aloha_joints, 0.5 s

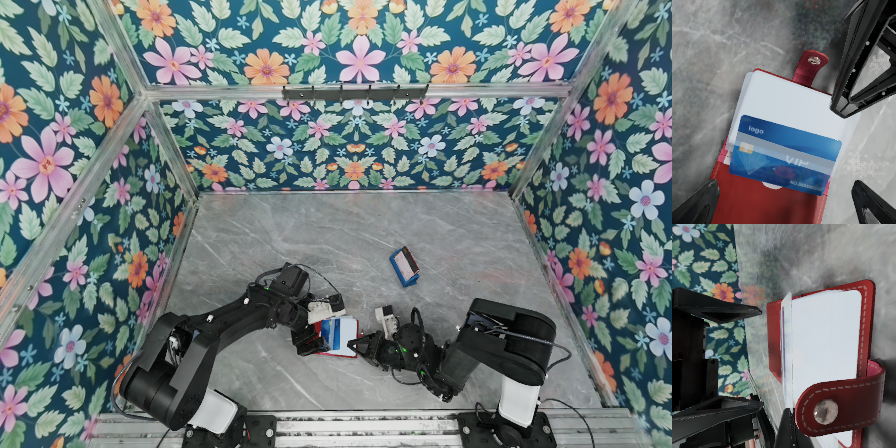R joints 56 108 17 68 -11 80, 183 26 42, 34 86 -39, -7 -39 -92, 2. L joints -26 86 41 -28 28 44, 216 106 51, 1 -54 -84, -97 -21 12, 95. Camera -114 65 907, 62 0 -78, -1 -100 -1
[-0.462, 1.500, 0.719, -0.486, 0.492, 0.772, 0.99, 0.986, 1.879, 0.301, 1.184, -0.194, 1.398, 0.02]

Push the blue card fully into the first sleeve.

[-0.628, 1.590, 0.948, -0.724, 0.256, -0.528, 1.00, 0.986, 1.877, 0.301, 1.183, -0.194, 1.398, 0.00]
